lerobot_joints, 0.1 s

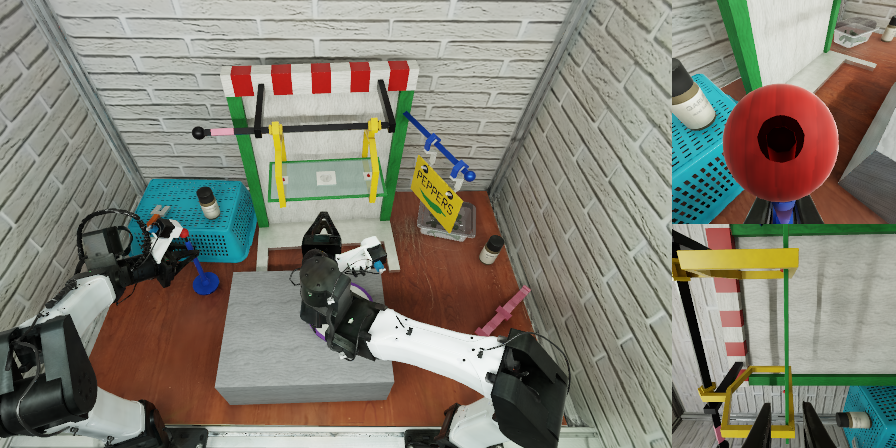R joints 60 84 59 27 61 88, 328 -37 352, 100 -3 1, 1 0 -100, 22. L joints 18 86 49 -9 55 41, 378 281 174, 63 -66 -41, -72 -69 -2, 12. Camera -115 -57 903, 62 0 -78, 0 -100 1
{"right_j1.pos": 59.9, "right_j2.pos": 83.8, "right_j3.pos": 59.1, "right_j4.pos": 27.3, "right_j5.pos": 61.4, "right_j6.pos": 87.8, "right_grip.pos": 24, "left_j1.pos": 18.1, "left_j2.pos": 86.1, "left_j3.pos": 49.0, "left_j4.pos": -8.5, "left_j5.pos": 55.0, "left_j6.pos": 41.4, "left_grip.pos": 14}

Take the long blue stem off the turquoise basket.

{"right_j1.pos": 59.9, "right_j2.pos": 83.8, "right_j3.pos": 59.1, "right_j4.pos": 27.3, "right_j5.pos": 61.4, "right_j6.pos": 87.8, "right_grip.pos": 25, "left_j1.pos": 21.7, "left_j2.pos": 82.9, "left_j3.pos": 45.3, "left_j4.pos": -10.9, "left_j5.pos": 59.4, "left_j6.pos": 44.3, "left_grip.pos": 0}
